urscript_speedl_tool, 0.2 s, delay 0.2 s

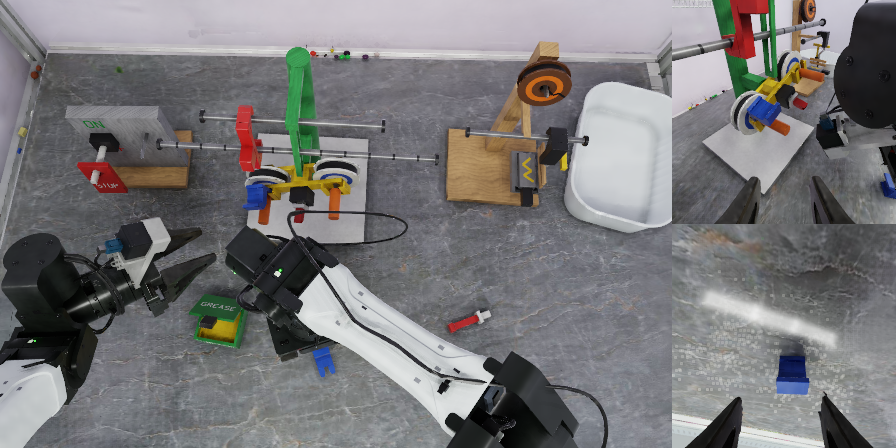R -35 758 93, 1 99 -16, 95 4 31, 49. L -177 655 199, 83 22 51, 52 0 -85, 36. Camera 817, 0 94 33, 100 0 0

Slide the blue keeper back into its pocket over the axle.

speedl(in_tool([0.018, -0.005, 0.068, 0.01, 0.03, -0.01]), a=5) # right
rq_move(123) # right
speedl(in_tool([-0.001, 0.001, 0.000, 0.00, 0.00, 0.00]), a=5) # left
rq_move(154) # left
